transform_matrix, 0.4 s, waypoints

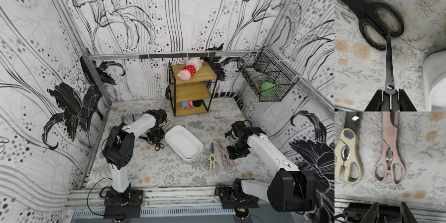R 168 -312 105, -4 -4 -100, 19 -98 3, 33. L 291 132 86, -5 -1 -100, 44 -90 -2, 22. Camera -128 55 874, 65 0 -76, -2 -100 -3
right matrix: 0.982 0.187 -0.037 0.168 0.186 -0.982 -0.039 -0.312 -0.043 0.032 -0.999 0.105; gripper: 0.033
left matrix: 0.897 0.438 -0.052 0.291 0.439 -0.899 -0.006 0.132 -0.049 -0.018 -0.999 0.086; gripper: 0.022

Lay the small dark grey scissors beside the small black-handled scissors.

left matrix: 0.834 0.552 0.001 0.327 0.552 -0.833 -0.050 0.286 -0.026 0.043 -0.999 0.057; gripper: 0.000
